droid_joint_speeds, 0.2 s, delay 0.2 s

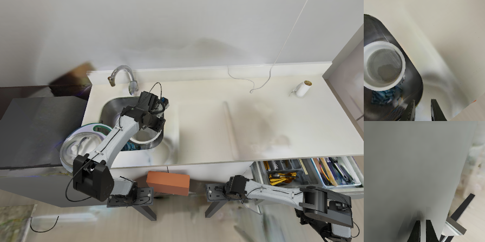R joints -115 150 94 -58 -38 -40, -51 -589 80, 70 4 -71, -71 -10 -70, 8. L joints -24 76 66 -51 6 10, 290 80 366, 39 -29 -87, -58 -81 0, 20. Camera -196 -1 1122, 55 -3 -84, -5 -100 0

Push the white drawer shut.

[0.29, -0.04, -0.30, 0.41, -0.37, 0.45, 0.90, 0.00, 0.00, 0.00, 0.00, 0.00, 0.00, 0.78]
